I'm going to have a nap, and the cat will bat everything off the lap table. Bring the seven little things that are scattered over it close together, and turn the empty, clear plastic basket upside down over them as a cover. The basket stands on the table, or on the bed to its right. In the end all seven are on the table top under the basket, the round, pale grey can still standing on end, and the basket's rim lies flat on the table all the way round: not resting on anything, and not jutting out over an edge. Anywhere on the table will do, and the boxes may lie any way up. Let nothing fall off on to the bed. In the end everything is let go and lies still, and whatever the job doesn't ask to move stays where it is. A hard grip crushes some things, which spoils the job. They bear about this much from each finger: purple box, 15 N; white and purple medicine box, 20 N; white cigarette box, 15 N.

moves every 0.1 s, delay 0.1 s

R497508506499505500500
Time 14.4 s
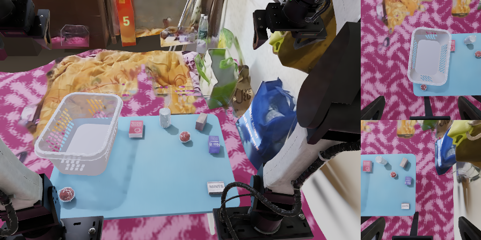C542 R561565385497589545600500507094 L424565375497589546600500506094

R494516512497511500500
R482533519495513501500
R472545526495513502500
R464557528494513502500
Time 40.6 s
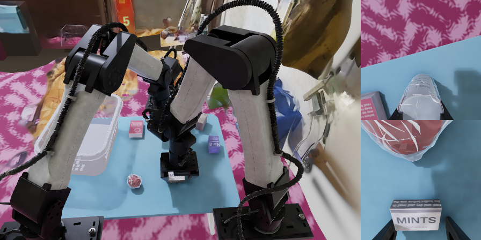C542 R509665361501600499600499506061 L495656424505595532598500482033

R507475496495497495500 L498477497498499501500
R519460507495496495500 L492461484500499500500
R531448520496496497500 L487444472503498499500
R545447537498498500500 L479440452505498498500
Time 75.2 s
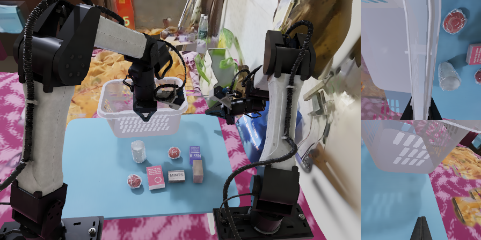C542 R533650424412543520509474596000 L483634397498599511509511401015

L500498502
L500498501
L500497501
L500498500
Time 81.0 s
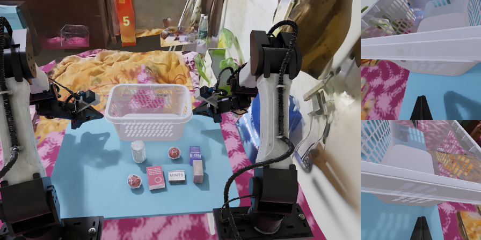C542 R521650424410543511498472596000 L441652418580549536524530408000

R500500498 L504491497500499491500
L503492497500500492500
L503492499500500494500
L502495499500500496500
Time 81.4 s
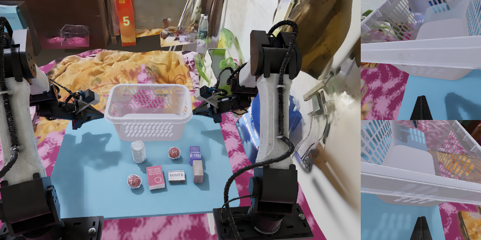C542 R521650423410543510498473596000 L442651418582544536525529408000

L501497499
hold
hold
hold
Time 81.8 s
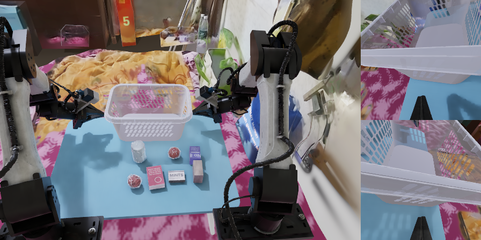C542 R521650423410543510497473596000 L442650418583542536526528408000

L499501499
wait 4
R493500497501498500500 L508501501498503500500
R485500495502496500500 L517502503498505500500
R482500493501496501500 L521501507499507500500
R479499491501495501500 L523498511502507500500
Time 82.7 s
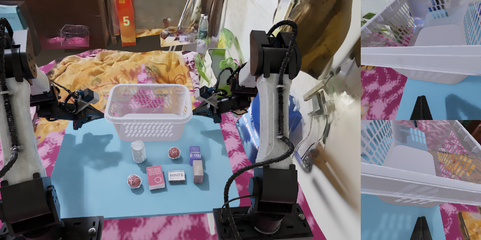C542 R519650423410543509496473596000 L444651417584542533525524406000

R476498490501494502500 L527496508502508499500
R476496489500494503500 L528495503502508498500
R475495488500494504500 L529495499501508497500
R473494487500493505500 L531494497501508496500
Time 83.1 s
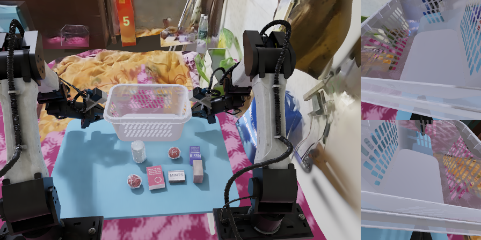C542 R515650421410543505492473596000 L449651418586542529520524405000

R469493483499492506500 L537495494500509495500
R464493479498491506500 L543495491498511494500
R465481478495492506500 L542483490495510494500
R466469477492492506500 L542471488492509493500
R466450476482496507500 L542451489484504489500
